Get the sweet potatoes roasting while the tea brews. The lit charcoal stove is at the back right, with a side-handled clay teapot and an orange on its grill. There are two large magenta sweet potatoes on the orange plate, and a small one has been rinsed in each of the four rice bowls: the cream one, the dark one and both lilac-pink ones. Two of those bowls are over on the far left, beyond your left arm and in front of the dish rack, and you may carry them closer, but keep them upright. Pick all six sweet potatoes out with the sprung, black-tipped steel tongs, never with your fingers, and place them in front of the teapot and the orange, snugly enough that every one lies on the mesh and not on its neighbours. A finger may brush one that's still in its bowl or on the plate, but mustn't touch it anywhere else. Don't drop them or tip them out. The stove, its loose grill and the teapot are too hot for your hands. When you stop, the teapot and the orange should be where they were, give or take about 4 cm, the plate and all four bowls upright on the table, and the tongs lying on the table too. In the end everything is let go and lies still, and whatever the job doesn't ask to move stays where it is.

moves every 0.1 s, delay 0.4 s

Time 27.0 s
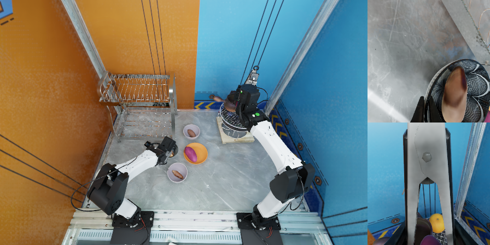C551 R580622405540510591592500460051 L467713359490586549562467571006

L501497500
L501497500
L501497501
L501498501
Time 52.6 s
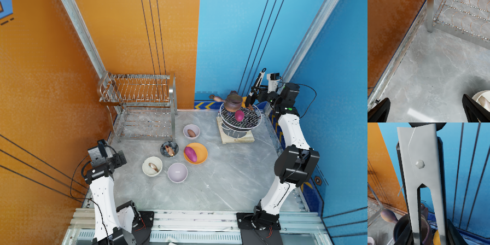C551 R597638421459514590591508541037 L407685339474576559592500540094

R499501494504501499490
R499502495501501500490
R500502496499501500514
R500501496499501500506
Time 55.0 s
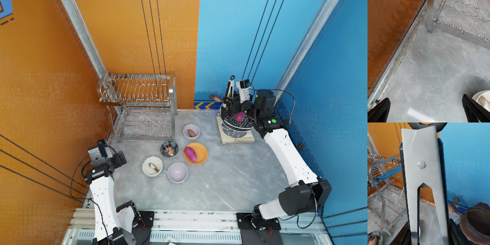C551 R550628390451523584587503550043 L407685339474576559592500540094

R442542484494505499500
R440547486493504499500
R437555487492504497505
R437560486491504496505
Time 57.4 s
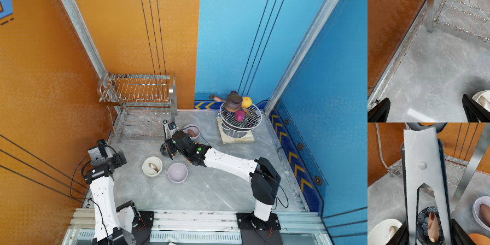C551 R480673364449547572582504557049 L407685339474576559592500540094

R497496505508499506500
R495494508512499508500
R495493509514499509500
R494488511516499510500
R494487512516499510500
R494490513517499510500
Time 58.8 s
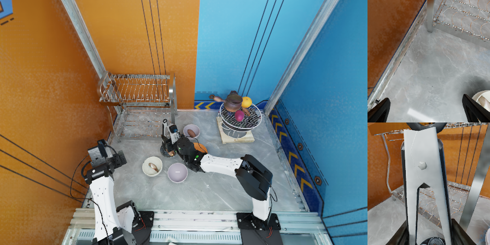C551 R475674370441514580581505559049 L407685339474576559592500540094

R504505500503499501500
R504502500
R503503499
R503506499
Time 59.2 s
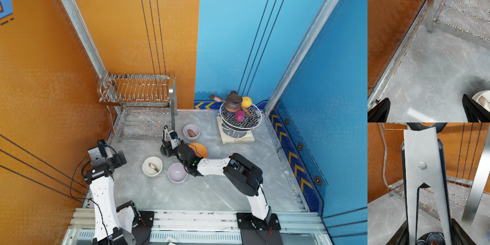C551 R474685371441511580581504559049 L407685339474576559592500540094

R503507499
R503507499
R502505500
R500503499
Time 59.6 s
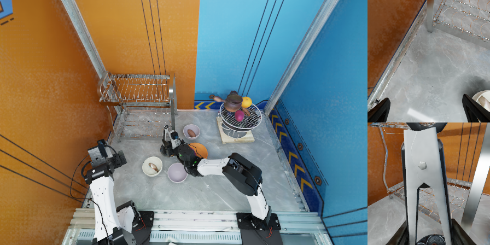C551 R475684371441509580581505559049 L407685339474576559592500540094

R499501499
hold
hold
hold
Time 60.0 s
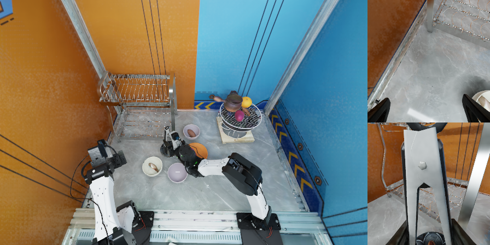C551 R476685371441509580581504559049 L407685339474576559592500540094

hold
R500501499500501500480
R500500499500501500480
R500500500500501500488
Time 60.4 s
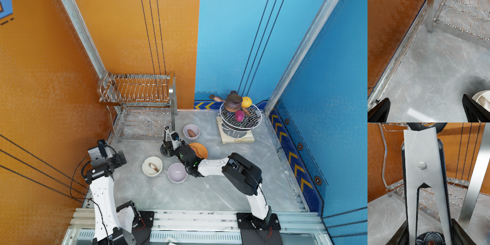C551 R476686371441509580580503559049 L407685339474576559592500540094

R499499500500500500491
R499499500500500500491
R499499499500500500491
R499486499
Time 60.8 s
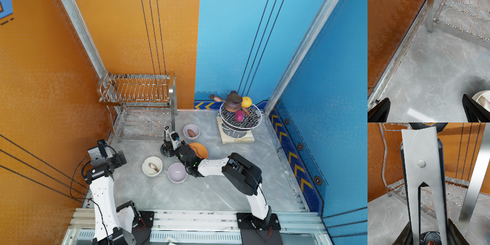C551 R476686371441509580580503559039 L407685339474576559592500540094

R500472500
R505452500499500498490
R510431499498500497490
R535420494500501500490
R557419491502502503490
R578434494502503503490
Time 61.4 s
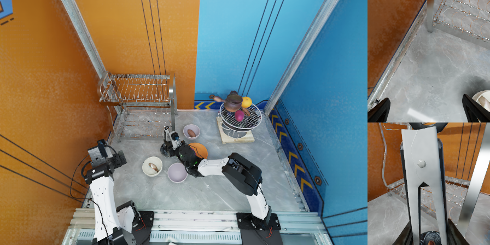C551 R476686371441511580580503559039 L407685339474576559592500540094

R584454497500503500490
R580464507498502499490
R574466513
R569463523498500499490
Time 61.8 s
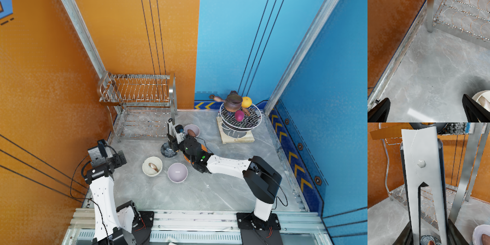C551 R486666369442511581581503558039 L407685339474576559592500540094

R566462528499499500490
R560459534499499500490
R557452537501499501490
R556447538503499502490
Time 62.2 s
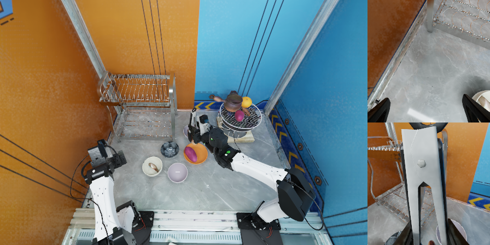C551 R514654374448512585586503552038 L407685339474576559592500540094

R555453540502499501490
R555463542500500500490
R555466543498500500490
R546467535500501500490
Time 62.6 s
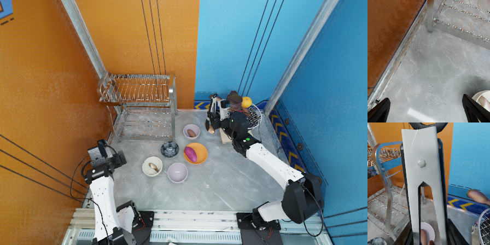C551 R538644388455513588589504545038 L407685339474576559592500540094

R537466527503501501490
R518476510
R504483501502497500490
R497488495501497500490
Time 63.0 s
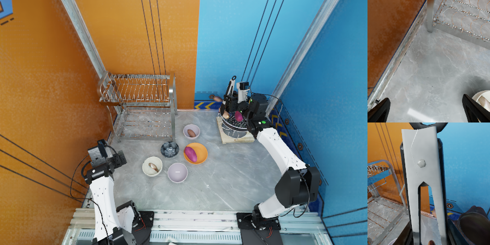C551 R560632405461511591592505539038 L407685339474576559592500540094

R496487495
R497486496502498500490
R498485496503498500490
R498486496503499500490
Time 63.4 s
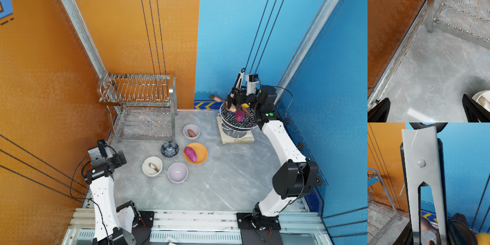C551 R568629411463511592593505537038 L407685339474576559592500540094

R499491497
R499495498
R500495498
R500496498
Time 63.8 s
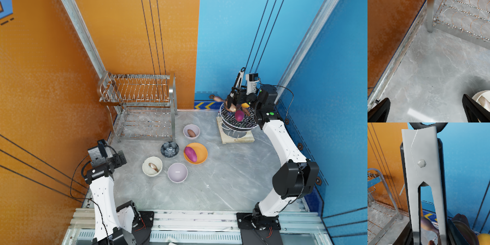C551 R567627410461510592592505538038 L407685339474576559592500540094

R500497498
R500497498
R500497498
R500497498
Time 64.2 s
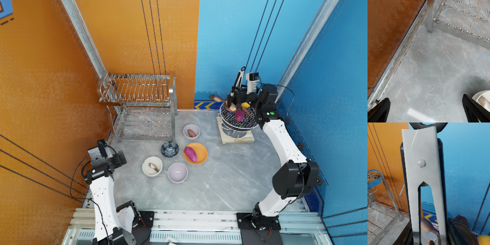C551 R567626410461510592592505539038 L407685339474576559592500540094

R500497498
R500497498
R500497498
R500497498
R500497499
R500497499
R499511498
R498524497
R498537498
R499543502501499500490
R500541504
R501535504504500500490
R502527504505500500490
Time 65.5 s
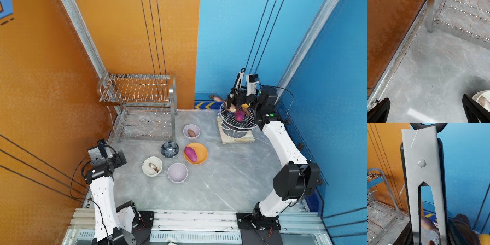C551 R566629409461510591592505539038 L407685339474576559592500540094

R502522504504501500490
R502515504
R502513504501501500490
R501512504500500500514
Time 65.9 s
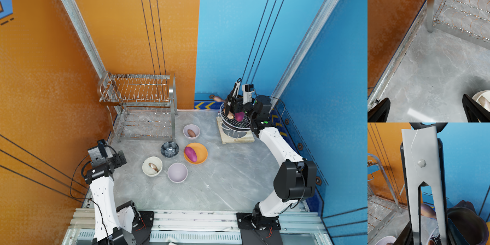C551 R566642409460511591592505539038 L407685339474576559592500540094

R501513503499500500508
R501514503498500500505
R501516504
R501507504497500500500
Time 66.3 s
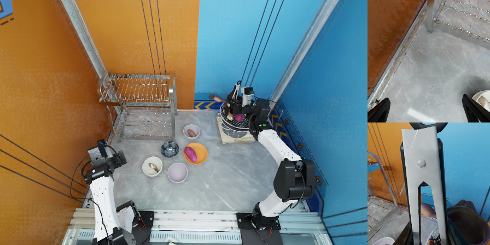C551 R566643408460508591592504540040 L407685339474576559592500540094

R501497503497500500500
R501485503496500500500
R502473503496501500500
R489475500493500498500
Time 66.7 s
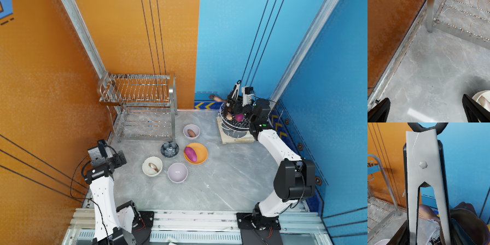C551 R566642408460507592592503540048 L407685339474576559592500540094

R475487496488499497500
R456519493484497494500
R444545491482496493500
R441566491480496492500
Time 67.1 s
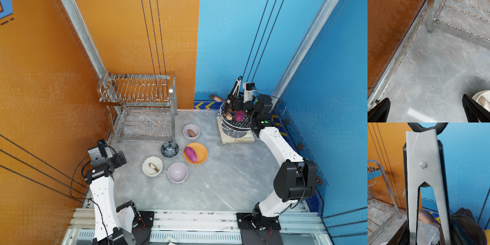C551 R566635409460506592592503540048 L407685339474576559592500540094

R442574493480497491500
R445580495481497491500
R447584497482498490500
R451586496483498490500
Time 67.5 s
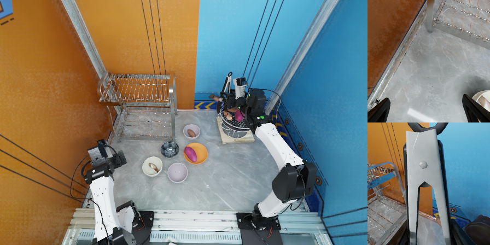C551 R550632405454513588589503546048 L407685339474576559592500540094

R453583496484498491500
R463573496486498492500
R472563497489498493500
R487544499492500495500
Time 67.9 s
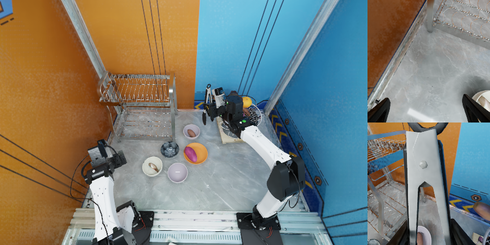C551 R529649401449528581585504552048 L407685339474576559592500540094

R496530502494501497500
R500520503496502498500
R501518503496502499500
R501518503496501499500
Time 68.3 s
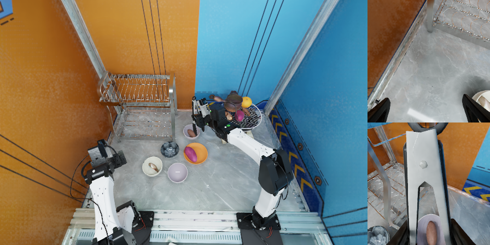C551 R516666399448541575583503556048 L407685339474576559592500540094

R500518503496501499500
R500517503496501499500
R500514502497501499500
R501507501
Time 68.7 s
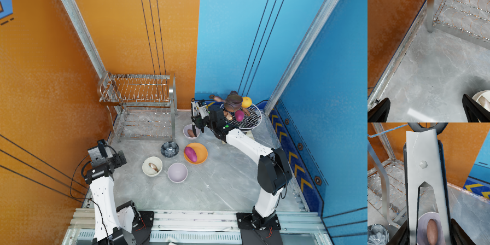C551 R516668398448542575583503556048 L407685339474576559592500540094

R501502500
hold
hold
R499497502504500503500
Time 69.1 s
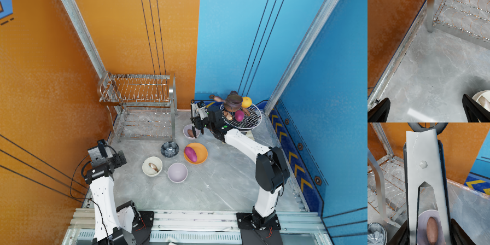C551 R515672399449545574583504555048 L407685339474576559592500540094

R497494505508500506500
R494491507512499508500
R492484510515499510500
R491480512517499511500
R491479512518499512500
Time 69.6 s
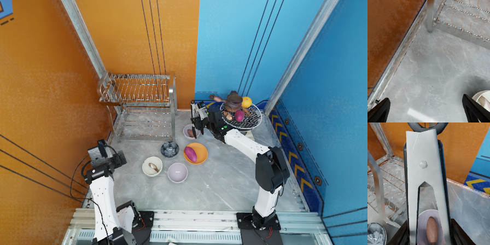C551 R515673399449544574584504555048 L407685339474576559592500540094

R491481512518499512500
R490481512519499513500
R492495510518499512500
R493508507516499510500
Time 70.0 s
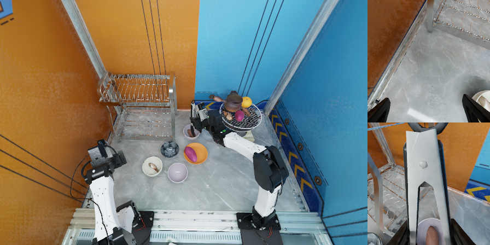C551 R514673402447532578583504555048 L407685339474576559592500540094

R496521504512499507500
R497526502509499506500
R498522501506499504500
R498517500504499503500
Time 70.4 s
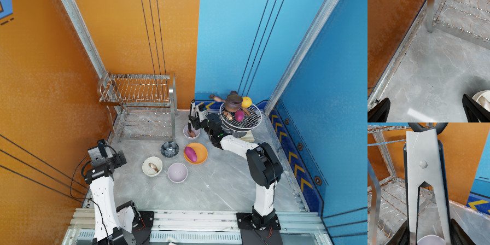C551 R512674405445515582583504555048 L407685339474576559592500540094

R498504500504499502500
R498496499504499502500
R499497499503499501500
R499498499
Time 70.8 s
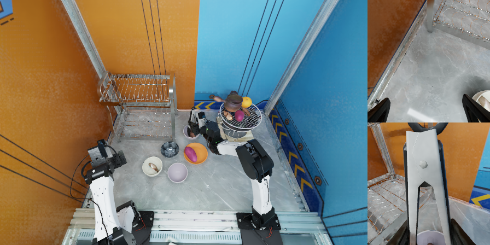C551 R512687406444511582583504556048 L407685339474576559592500540094

hold
hold
hold
hold
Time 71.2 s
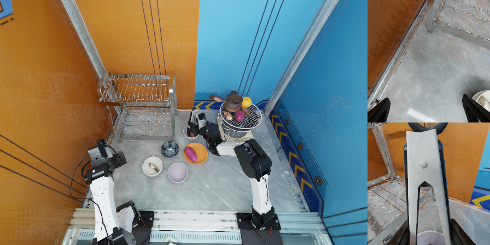C551 R512687406444508583583504556048 L407685339474576559592500540094

hold
hold
hold
hold
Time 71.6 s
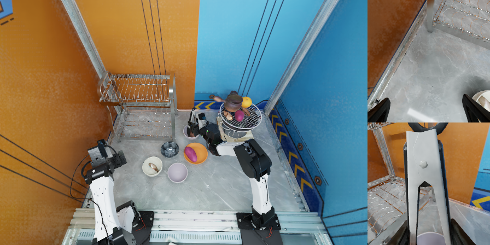C551 R512687406444507583583504556048 L407685339474576559592500540094

R500500500500500500482
R500500500500500500482
R500499501500500500489
R500499501500500500490
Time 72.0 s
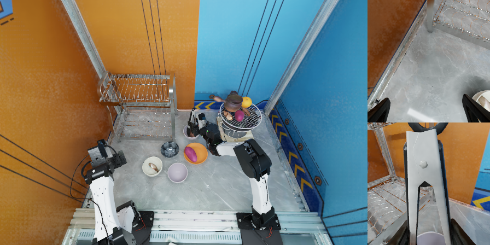C551 R512687406443507582582504556048 L407685339474576559592500540094

R500499501500500500490
hold
R500487500
R500474500
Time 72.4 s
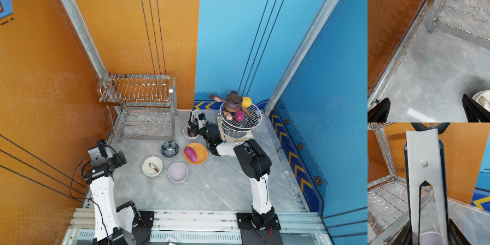C551 R512687406443507582582504557041 L407685339474576559592500540094

R502455499498500499490
R504436498497499498490
R522419492498498499490
R540410488
R560415486
R569426486501499501490
R568440482
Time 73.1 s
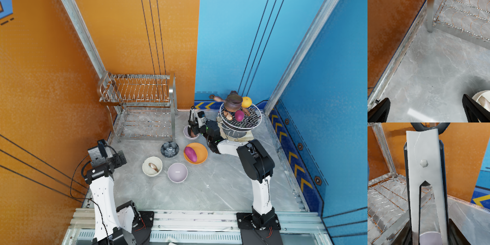C551 R511682405443513581582505557041 L407685339474576559592500540094

R565449479496497499490
R562450477496496499490
R561444476497496500490
R562435477501496501490
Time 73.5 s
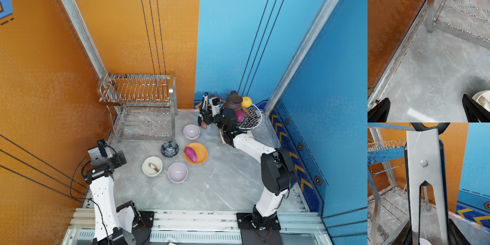C551 R530656404444509582583504556041 L407685339474576559592500540094

R562430476503495502490
R565436481505495501490
R568445487505495500490
R569466499505496499490
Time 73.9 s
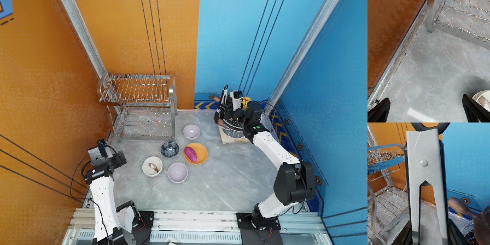C551 R553644401445513583584507554041 L407685339474576559592500540094

R569486512504497499490
R564514527
R560528534499498500490
R547525530500499500490
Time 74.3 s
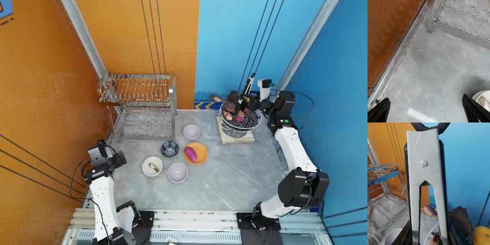C551 R579625399446506584584505553041 L407685339474576559592500540094

R536514522502500499490
R518495509504499498490
R506481500506498497490
R499477495506498497490
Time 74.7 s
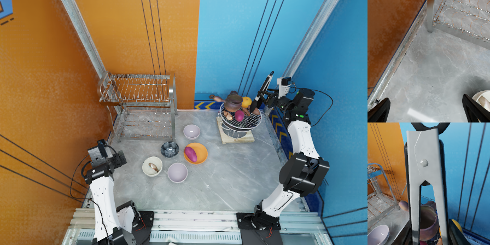C551 R603633409448508585585508552041 L407685339474576559592500540094

R498479495505499498490
R499483495504499498490
R499484495504500498490
R499485496504500499490
